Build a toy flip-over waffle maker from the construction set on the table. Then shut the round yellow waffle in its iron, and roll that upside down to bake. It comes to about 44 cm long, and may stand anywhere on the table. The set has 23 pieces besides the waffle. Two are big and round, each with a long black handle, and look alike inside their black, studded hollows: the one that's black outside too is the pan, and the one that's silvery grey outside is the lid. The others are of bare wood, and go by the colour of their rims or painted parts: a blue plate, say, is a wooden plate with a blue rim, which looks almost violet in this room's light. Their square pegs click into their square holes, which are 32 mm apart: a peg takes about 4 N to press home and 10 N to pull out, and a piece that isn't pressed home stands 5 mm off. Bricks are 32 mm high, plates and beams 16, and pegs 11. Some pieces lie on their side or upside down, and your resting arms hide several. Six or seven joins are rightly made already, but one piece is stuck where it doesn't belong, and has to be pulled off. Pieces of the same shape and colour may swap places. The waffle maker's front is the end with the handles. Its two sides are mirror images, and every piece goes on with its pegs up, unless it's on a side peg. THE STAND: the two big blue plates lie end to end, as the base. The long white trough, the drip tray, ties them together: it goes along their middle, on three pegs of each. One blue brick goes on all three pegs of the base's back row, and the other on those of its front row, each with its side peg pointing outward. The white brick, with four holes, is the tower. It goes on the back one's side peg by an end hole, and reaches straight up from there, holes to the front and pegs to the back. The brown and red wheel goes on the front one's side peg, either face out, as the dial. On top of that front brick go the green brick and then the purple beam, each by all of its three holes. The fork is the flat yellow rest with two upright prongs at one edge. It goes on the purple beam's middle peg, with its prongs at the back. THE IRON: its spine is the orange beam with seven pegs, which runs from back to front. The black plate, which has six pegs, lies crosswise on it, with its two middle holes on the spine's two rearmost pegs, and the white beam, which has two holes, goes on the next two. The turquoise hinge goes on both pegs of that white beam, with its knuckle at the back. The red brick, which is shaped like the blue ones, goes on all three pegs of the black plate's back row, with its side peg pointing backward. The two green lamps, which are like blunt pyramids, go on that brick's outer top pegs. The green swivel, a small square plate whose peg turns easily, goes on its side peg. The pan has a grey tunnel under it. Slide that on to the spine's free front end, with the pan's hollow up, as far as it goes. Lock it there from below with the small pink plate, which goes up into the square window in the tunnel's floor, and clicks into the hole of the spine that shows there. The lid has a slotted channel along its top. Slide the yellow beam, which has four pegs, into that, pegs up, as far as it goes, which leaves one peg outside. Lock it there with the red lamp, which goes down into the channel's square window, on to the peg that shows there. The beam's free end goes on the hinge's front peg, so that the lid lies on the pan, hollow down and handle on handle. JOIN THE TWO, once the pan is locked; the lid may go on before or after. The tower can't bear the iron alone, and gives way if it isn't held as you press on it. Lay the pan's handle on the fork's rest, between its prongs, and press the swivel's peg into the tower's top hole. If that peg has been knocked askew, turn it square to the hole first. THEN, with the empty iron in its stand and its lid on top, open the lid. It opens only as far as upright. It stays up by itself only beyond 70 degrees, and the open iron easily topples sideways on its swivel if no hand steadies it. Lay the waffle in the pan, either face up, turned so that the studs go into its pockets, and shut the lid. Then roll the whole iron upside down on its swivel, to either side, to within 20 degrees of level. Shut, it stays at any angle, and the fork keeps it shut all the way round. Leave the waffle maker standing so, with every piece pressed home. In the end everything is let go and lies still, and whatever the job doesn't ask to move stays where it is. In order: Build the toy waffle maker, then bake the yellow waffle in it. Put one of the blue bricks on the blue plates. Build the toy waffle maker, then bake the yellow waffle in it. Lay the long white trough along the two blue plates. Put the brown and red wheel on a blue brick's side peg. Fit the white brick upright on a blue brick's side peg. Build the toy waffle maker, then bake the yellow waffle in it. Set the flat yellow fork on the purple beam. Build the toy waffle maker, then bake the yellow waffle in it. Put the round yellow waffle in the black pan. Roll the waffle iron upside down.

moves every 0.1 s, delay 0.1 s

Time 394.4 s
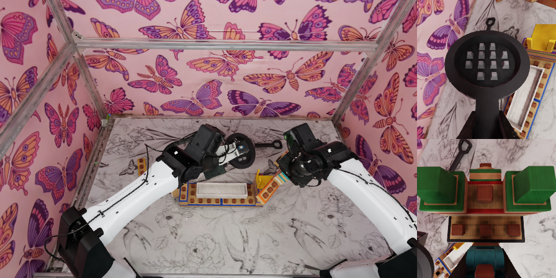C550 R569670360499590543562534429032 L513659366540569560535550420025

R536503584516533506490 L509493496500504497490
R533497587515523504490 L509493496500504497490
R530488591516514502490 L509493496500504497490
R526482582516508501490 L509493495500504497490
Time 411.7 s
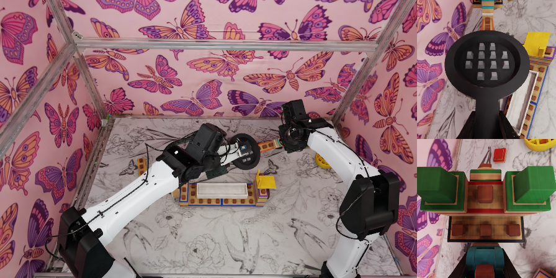C550 R578677398512583554531548418032 L515657365545568558532548419025

R501495500
R500497501
R500497501
R500497501
R500497502
R500497502
R500497502
R500497502
R500497502
R500497502
R500497502
R500497502
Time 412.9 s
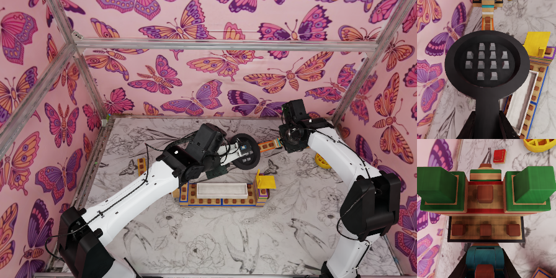C550 R578676398513583554531549418032 L515657365545568558532548419025

hold
hold
hold
hold
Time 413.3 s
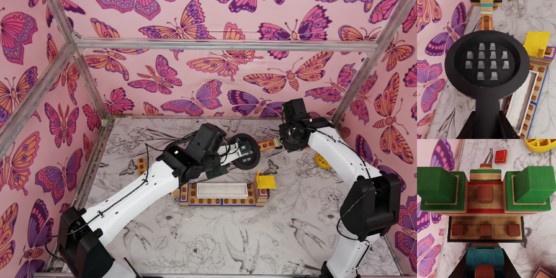C550 R578675398513583555531549419032 L515657365545568558532548419025

R498500499
R496500497
R494499496
R492499495
R491497494
R491496493
R490495492
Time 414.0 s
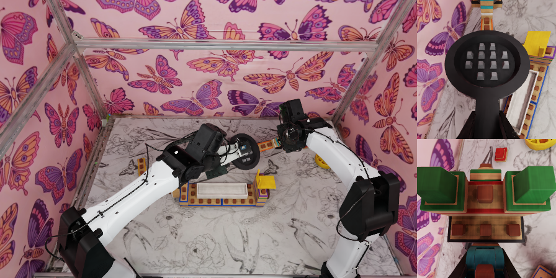C550 R576675397513583555531549418032 L515657365545568558532548419025

R488494491
R490495493
R494497496 L502499500
R498498498
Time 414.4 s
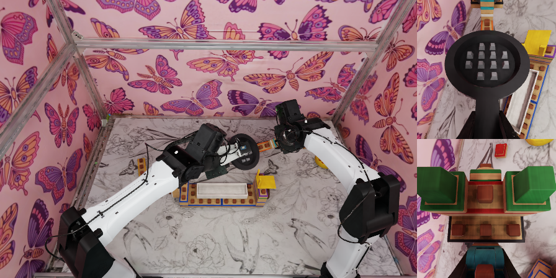C550 R573674395513583555531549419032 L515657365544568558532549419025

R500499498
hold
hold
hold
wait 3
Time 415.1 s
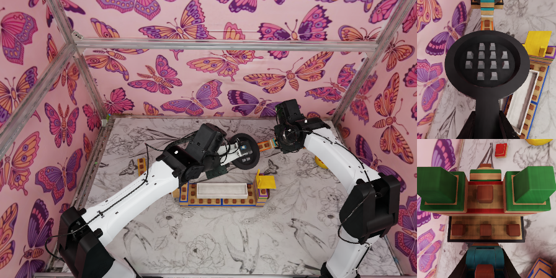C550 R573673395513583555531549419032 L515657365544568558532549419025

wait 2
R499501499
R490502498499496503490 L507497499501502497490
R481501496498494506490 L514493499502504494490
R473501494498491508490 L519490500503505492490
R464501491497489511490 L524487501503507490490
R464501491497489510490 L525488502503507490490
R463501490497489510490 L526488502503507491490
R466501491497491509490 L526490503503506491490
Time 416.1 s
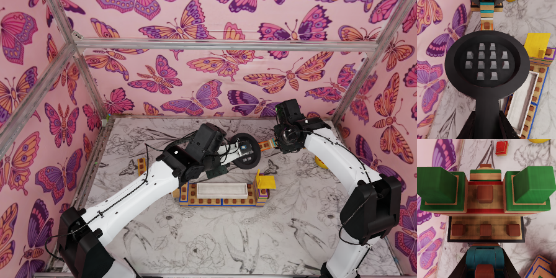C550 R572672394511583555531550419032 L516656365546567558532549419025

R467502491497491509490 L527490504503506491490
R466501491497491509490 L528490505503506491490
R465501491497491509490 L530491506503506491490
R465500490497491509490 L531491506503505491490
